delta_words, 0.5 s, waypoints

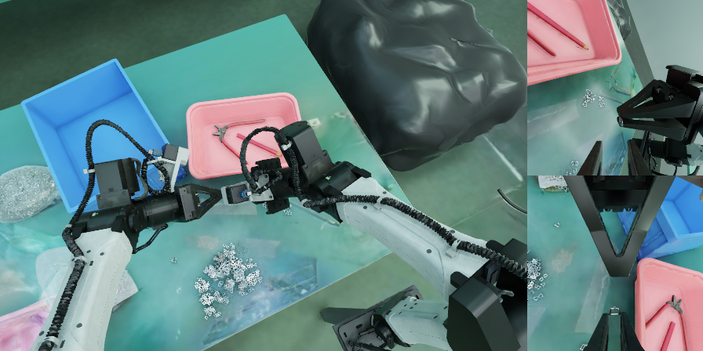R -48 607 219, -78 62 9, -21 -39 90, 11. L -101 593 205, 80 45 39, 56 -80 -22, 23. Camera 749, 0 92 38, 100 0 0

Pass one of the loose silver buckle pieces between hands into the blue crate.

R left 3 up 7 tipaway 1 ccw 1 tipleft 1 close 3 L right 2 up 1 near 2 cw 1 tipright 1 close 1
